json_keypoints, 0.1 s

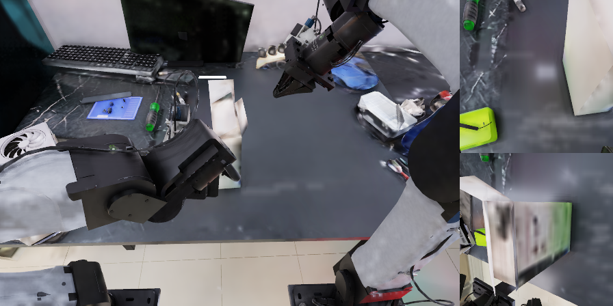R 333 -111 246, 15 56 -82, 5 -83 -56, 0. L 214 75 164, 75 0 -66, -5 -100 -6, 92. Camera -80 -1 554, 64 -3 -77, -3 -100 1
{"right": {"points": [315.2, -177.8, 344.3, 332.9, -102.7, 251.9, 333.9, -119.3, 240.8]}, "left": {"points": [123.9, 75.4, 243.6, 210.6, 19.5, 160.4, 216.6, 131.4, 167.3]}}

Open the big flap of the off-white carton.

{"right": {"points": [328.0, -157.7, 318.6, 338.0, -68.1, 238.8, 338.8, -82.6, 225.1]}, "left": {"points": [110.4, 43.9, 213.7, 211.9, -5.7, 144.4, 208.5, 106.3, 150.2]}}
